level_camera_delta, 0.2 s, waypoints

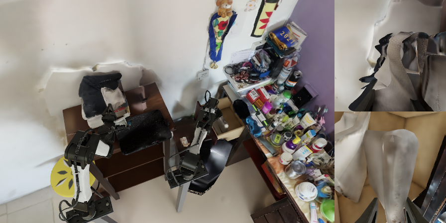R 388 1455 882, 57 78 25, 70 -62 34, 38. L -302 1014 673, -5 -13 99, -1 99 13, 42. Camera 1678, 0 84 54, 100 0 0

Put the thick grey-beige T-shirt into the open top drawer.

R500499503501500500462 L499499500500498500458
